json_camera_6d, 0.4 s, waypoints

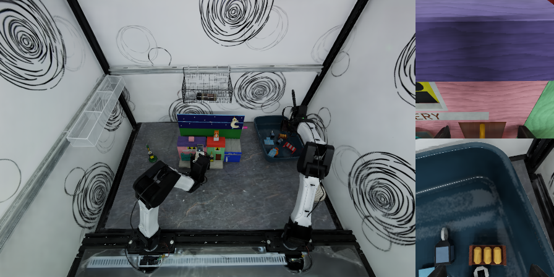R 501 -67 1064, 15 1 99, 97 17 -15, 68. L -39 94 965, 3 -51 86, 100 3 -2, 55. Camera 890, 0 -64 -77
{"right": {"position": [0.501, -0.067, 1.064], "rotation": [0.168, -0.986, -0.011, 0.974, 0.167, -0.155], "gripper": 0.068}, "left": {"position": [-0.039, 0.094, 0.965], "rotation": [0.012, -0.857, -0.515, 0.999, 0.026, -0.019], "gripper": 0.055}}

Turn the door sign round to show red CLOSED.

{"right": {"position": [0.501, -0.067, 1.064], "rotation": [0.169, -0.986, -0.013, 0.973, 0.169, -0.156], "gripper": 0.068}, "left": {"position": [-0.038, 0.094, 0.966], "rotation": [0.015, -0.857, -0.514, 0.999, 0.028, -0.018], "gripper": 0.015}}
